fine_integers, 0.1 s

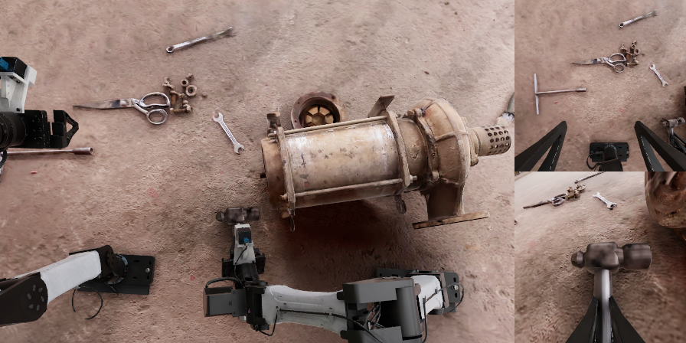R 87 70 25, 74 26 -61, 17 -96 -21, 14. L 275 427 296, 42 -1 -91, -1 -100 0, 95. Camera 56 -3 882, 24 4 -97, 5 -100 -3
8672,6976,2539,-26067,-928,-12179,1442,27528,42710,29561,30630,-69,6792,9460

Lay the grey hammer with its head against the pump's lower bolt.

4891,5357,5247,-25249,-461,-10765,0,27511,42712,29564,30627,-68,6788,9460
